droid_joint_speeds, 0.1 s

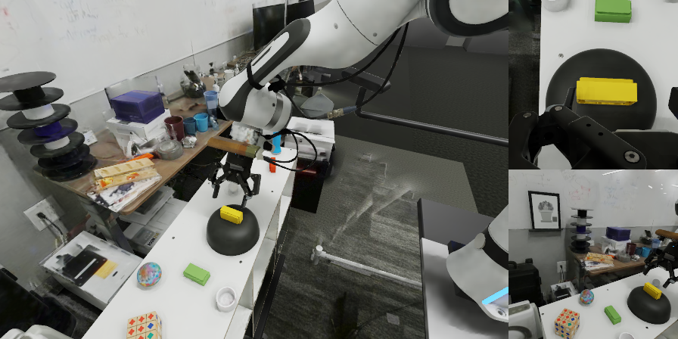R joints -6 38 2 -104 47 128 49, 627 78 118, 0 61 -79, 100 3 2, 88. Camera 356 477 633, 33 -70 -63, -90 -43 0

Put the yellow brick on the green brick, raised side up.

[0.52, -0.13, -0.27, -0.12, -0.59, 0.37, 0.70, 0.00]
